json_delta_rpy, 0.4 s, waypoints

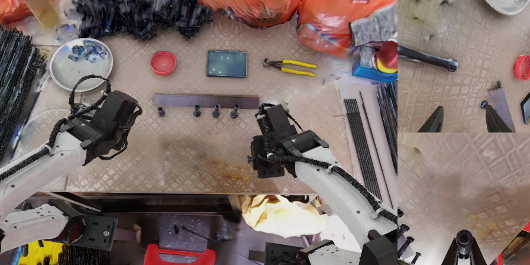R 242 -145 59, 15 18 -97, -95 -24 -20, 13. L 289 227 70, 53 10 -84, 82 -29 48, 50. Camera 8 -14 853, 34 4 -94, 14 -99 1

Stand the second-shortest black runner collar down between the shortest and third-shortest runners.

{"right": {"position": {"x": 20.4, "y": 63.0, "z": 14.8}, "rotation": {"roll": -19.2, "pitch": -10.8, "yaw": 23.6}, "grip": 0.00}, "left": {"position": {"x": -5.7, "y": 45.7, "z": 3.2}, "rotation": {"roll": -17.6, "pitch": 15.0, "yaw": 17.1}}}
